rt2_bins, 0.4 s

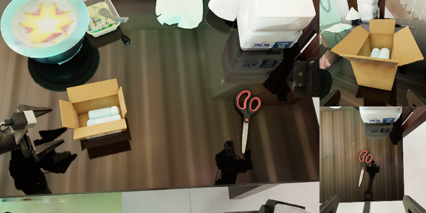R 273 -359 301, 45 -1 -89, -4 -100 0, 91. L 275 234 82, 39 -89 -25, -92 -39 -5, 91. Camera -4 -4 858, 38 -5 -92, -6 -100 4

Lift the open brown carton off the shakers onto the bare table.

0 128 128 128 128 128 128 0 136 118 125 128 124 133 0
